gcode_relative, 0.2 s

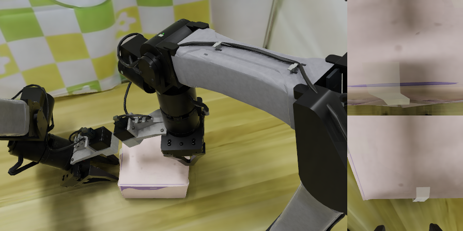R 214 -118 105, -6 -12 -99, 96 -29 -2, 40. L 261 22 13, -22 -79 -58, -96 28 -2, 36. Camera -125 0 726, 55 -15 -82, -26 -97 0

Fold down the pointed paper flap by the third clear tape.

T1 G91 G1 X-0.2 Y-0.3 Z-0.3 A0.1 B0.2 C-0.1 S39.5
T2 G91 G1 X0.0 Y0.0 Z0.0 A0.0 B-0.3 C0.0 S36.2
